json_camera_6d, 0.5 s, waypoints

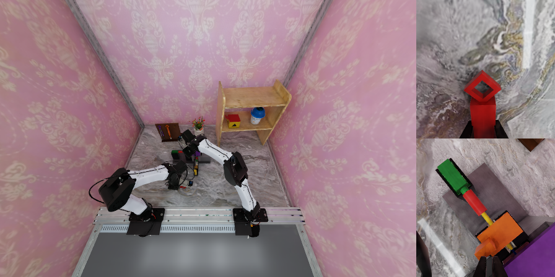R -142 96 896, -37 31 87, 62 -61 49, 7. L -209 323 867, 0 62 79, -9 78 -61, 20. Camera 898, 0 -62 -79
{"right": {"position": [-0.142, 0.096, 0.896], "rotation": [-0.687, -0.726, -0.032, 0.624, -0.612, 0.486], "gripper": 0.007}, "left": {"position": [-0.209, 0.323, 0.867], "rotation": [0.996, 0.074, -0.056, -0.093, 0.784, -0.614], "gripper": 0.020}}

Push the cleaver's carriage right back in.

{"right": {"position": [-0.134, 0.090, 0.900], "rotation": [-0.685, -0.725, -0.073, 0.603, -0.620, 0.502], "gripper": 0.007}, "left": {"position": [-0.213, 0.300, 0.835], "rotation": [0.996, 0.070, -0.054, -0.089, 0.779, -0.621], "gripper": 0.007}}
